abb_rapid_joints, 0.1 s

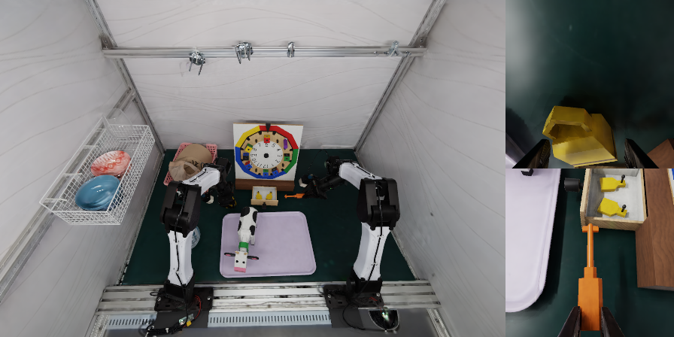R joints 4 122 90 -59 -44 -94, 394 -187 71, -2 71 -71, 100 3 1, 19. L joints -14 122 89 -50 14 -108, 394 156 25, 3 -26 -96, 100 9 0, 60. Camera -121 64 881, 64 -1 -77, -2 -100 0
T_ROB_R: MoveAbsJ [4.1,122.3,89.7,-58.8,-43.6,-94.3], vmax, fine, tool0;
T_ROB_R: g_MoveTo 19.2;
T_ROB_L: MoveAbsJ [-13.6,122.2,89.1,-50.1,14.1,-108.4], vmax, fine, tool0;
T_ROB_L: g_MoveTo 59.9;

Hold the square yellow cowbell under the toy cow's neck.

T_ROB_R: g_MoveTo 7.3;
T_ROB_L: g_MoveTo 61.1;
